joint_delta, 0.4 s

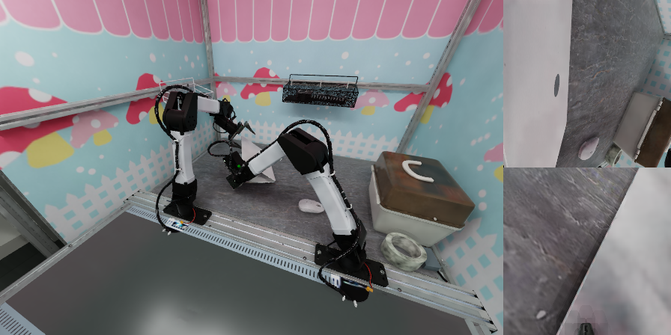R joints 71 128 82 2 28 -2, 257 197 29, 65 45 -62, 74 -58 34, 0. L joints 2 101 84 -49 45 -39, 406 197 175, 30 -70 -65, 37 -54 76, 100. Camera -395 -131 554, 79 30 -54, 36 -93 0

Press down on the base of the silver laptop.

R497513477530489497500 L493484505538536510500
